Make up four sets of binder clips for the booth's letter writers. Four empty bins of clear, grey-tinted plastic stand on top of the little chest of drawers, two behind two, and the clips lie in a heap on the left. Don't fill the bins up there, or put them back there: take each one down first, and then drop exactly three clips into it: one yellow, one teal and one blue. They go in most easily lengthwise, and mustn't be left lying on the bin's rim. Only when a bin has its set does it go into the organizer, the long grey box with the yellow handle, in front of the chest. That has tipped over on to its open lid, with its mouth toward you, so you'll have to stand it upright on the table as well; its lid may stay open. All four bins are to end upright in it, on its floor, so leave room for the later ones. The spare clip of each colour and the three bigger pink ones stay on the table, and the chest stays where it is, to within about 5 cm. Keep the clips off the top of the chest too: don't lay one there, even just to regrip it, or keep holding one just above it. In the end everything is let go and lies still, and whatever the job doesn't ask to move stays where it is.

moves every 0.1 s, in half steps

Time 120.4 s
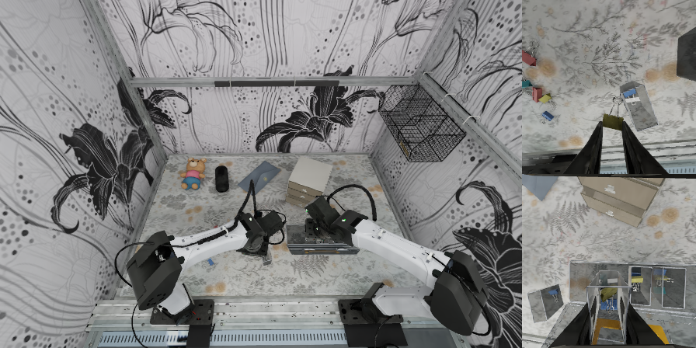C550 R550692346487590542599514501033 L496699330499598521599504485026

R512504502 L592518474514372492504
R511498504 L545516484511408497500
R511498504505502498500 L509504500512440500500
R511498504505504498500 L491492516511464501490
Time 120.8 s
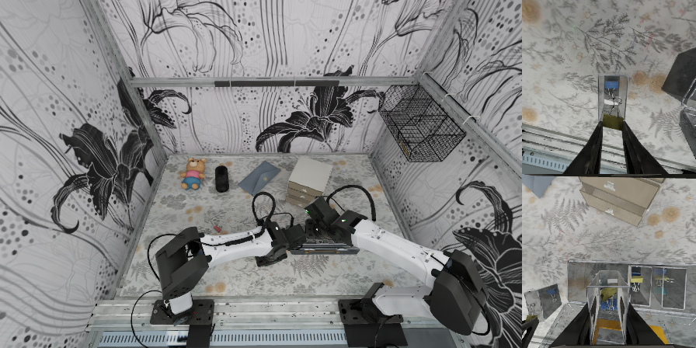C550 R550693346487590542599513502033 L508703324492598520595501532026

R511498504505504498500 L495492518510480503490
R511498504505504498500 L497492517508488502504
R511498504 L497492517507492504500
R511496504 L497496514505496503500
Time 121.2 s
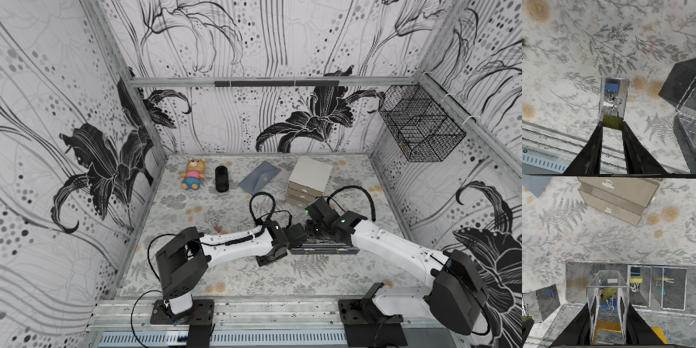C550 R550693346488590542599513501033 L508701325492597522593499538026

R507494504 L495500509504498505490
R504492505 L495504504
R501494503 L497502501501500503504
hold
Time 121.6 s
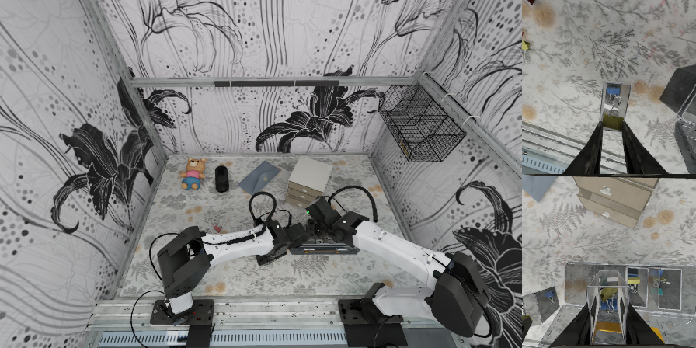C550 R551693346489589544599512501033 L507702326489597524592501539026

hold
L503498499498502499490
hold
L503500499498502499504
